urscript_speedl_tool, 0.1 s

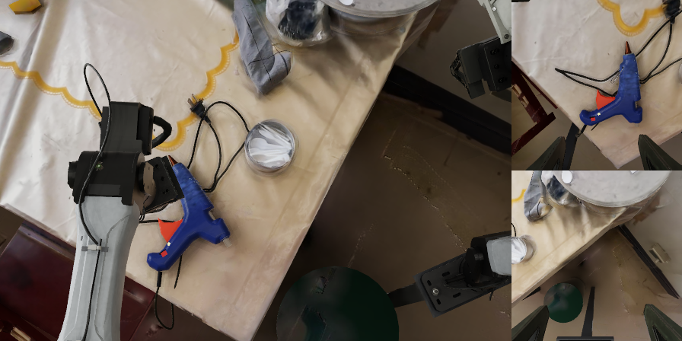R 330 743 394, -18 89 42, 92 0 40, 92. L -175 872 222, -7 99 16, 91 0 41, 71. Camera 1055, 0 96 29, 100 0 0

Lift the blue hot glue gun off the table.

speedl(in_tool([0.000, 0.000, 0.000, 0.00, 0.00, 0.00]), a=5) # right
rq_move(0) # right
speedl(in_tool([0.000, 0.080, 0.127, 0.07, -0.27, 0.00]), a=5) # left
rq_move(61) # left
